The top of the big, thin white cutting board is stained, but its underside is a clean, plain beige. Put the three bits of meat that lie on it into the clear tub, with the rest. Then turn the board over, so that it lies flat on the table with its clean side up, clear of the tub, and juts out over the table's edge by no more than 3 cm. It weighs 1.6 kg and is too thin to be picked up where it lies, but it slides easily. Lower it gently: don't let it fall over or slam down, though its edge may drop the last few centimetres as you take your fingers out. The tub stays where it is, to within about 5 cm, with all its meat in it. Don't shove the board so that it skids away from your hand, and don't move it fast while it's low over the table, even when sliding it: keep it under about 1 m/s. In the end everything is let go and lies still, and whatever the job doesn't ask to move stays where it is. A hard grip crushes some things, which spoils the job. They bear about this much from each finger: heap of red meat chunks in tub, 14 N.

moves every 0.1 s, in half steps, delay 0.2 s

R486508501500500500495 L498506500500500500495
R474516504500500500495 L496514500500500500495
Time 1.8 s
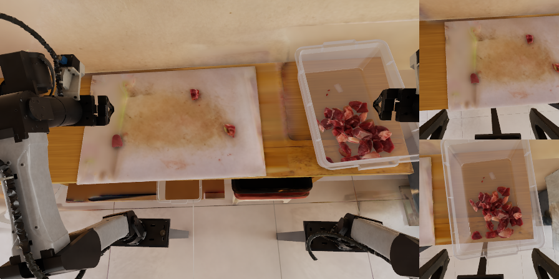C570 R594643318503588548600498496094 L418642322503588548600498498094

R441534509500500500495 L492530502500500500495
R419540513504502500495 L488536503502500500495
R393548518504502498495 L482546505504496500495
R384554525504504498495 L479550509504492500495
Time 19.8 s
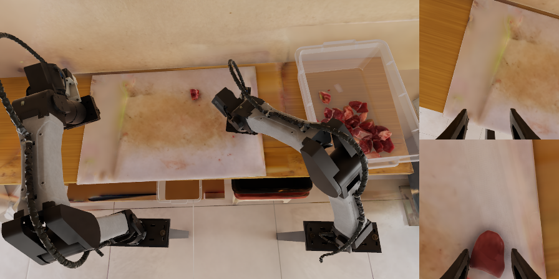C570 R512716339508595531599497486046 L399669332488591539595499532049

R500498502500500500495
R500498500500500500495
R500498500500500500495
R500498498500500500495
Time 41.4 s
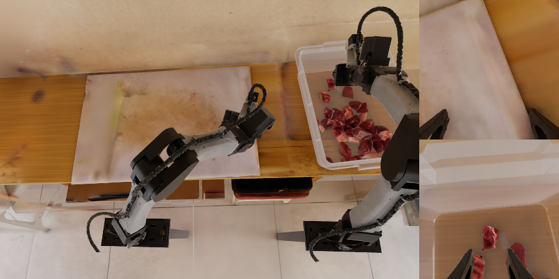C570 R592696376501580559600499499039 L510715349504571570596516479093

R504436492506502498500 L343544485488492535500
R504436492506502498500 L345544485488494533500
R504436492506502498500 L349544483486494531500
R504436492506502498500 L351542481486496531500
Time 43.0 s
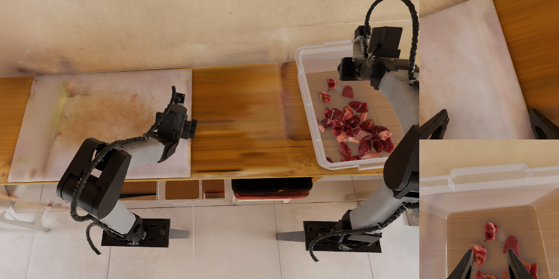C570 R592686373501580559600499499039 L452715349499571570597517484093

R507444488506500498500 L379526477489498519500
R507444488508502498500 L383524479489498517500
R505442488508502500500 L383522481491498517500
R505442488508502500500 L385520481491498517500
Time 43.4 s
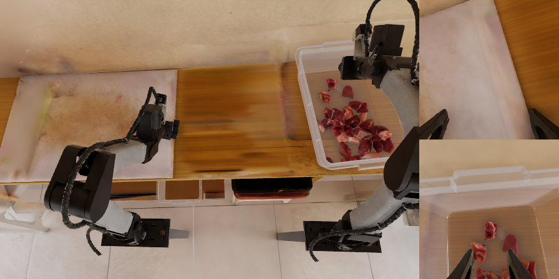C570 R592684373501581559600499499039 L438715349499571570597517484093

R507444488506502500500 L385516483493498518500
R505446490506502500500 L387514483493498516500
R507446490508502500500 L445504483495508512500
R507448490508502500500 L505494484496518508500
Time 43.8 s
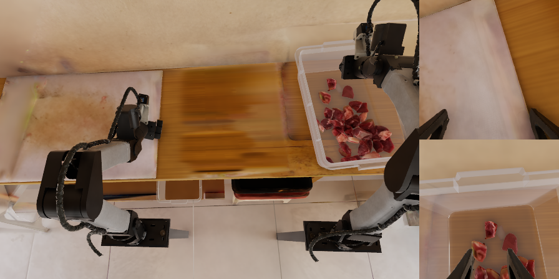C570 R592682373501581559600499500039 L423715349498571570597518485093

R507450488508502500500 L531468486496520506500
R507450488506502498500 L531444492498516504500
R507450490506502498500 L518450497500510502500
R507452490506502498500 L510468505502506502500
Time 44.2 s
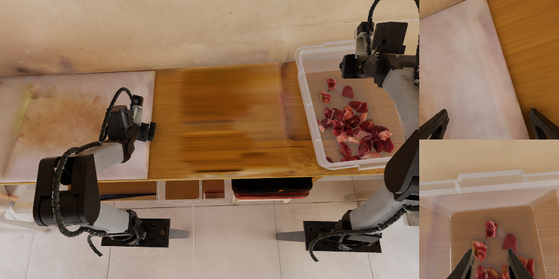C570 R592682373501580559600499500039 L422712347499573569596520480093

R506452492508502498500 L508494502
R509454490508502498500 L506502500
R506458492508502498500 L506500504
R508472496 L504498506
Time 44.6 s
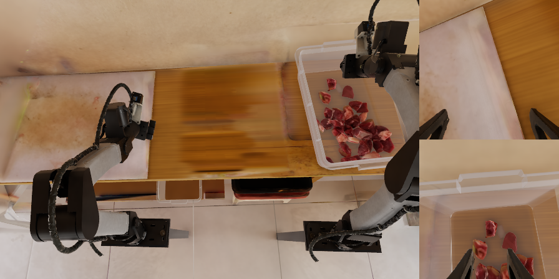C570 R592679372501580560600499500039 L423708347500572569596521479093

R506490498 L504496506
R504506498 L502496506
R502510498 L502496506
R500510500 L502496506
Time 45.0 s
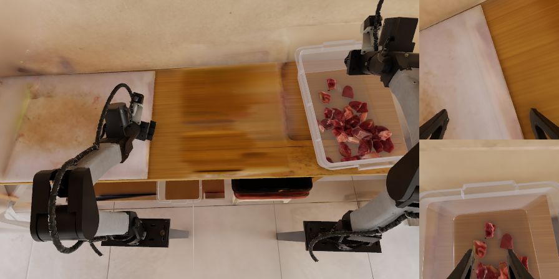C570 R592674371502578563600499499039 L423708346500573569595521478093

R500510502 L502498504
R502508502
R502508502
R500508500
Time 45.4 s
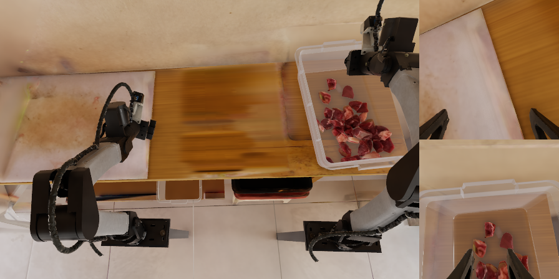C570 R592675371502578563600499499039 L424708347500572569595521477093

R500508500
R500508502
R502508502
R502508502
R500506500 L486458501
R500506500 L472416500
R500506500 L464394500
R500504500 L456396493
R500504500 L473450480492502500500
L490498471486502497500
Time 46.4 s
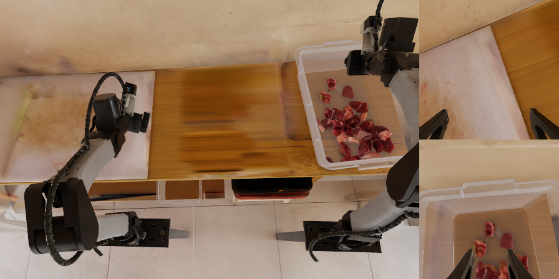C570 R592675371502578563600499499039 L419691351500568574595523479093

R500504500 L500518470486502497500
L499512478490502499500
L497506482494500500500
L495504486
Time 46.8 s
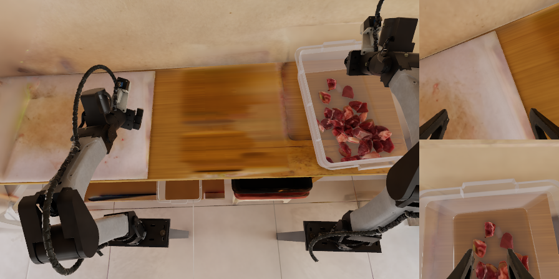C570 R592675371502578562600499499039 L418691349501571570595521477093

L495500490
L496498492
L498498494
hold
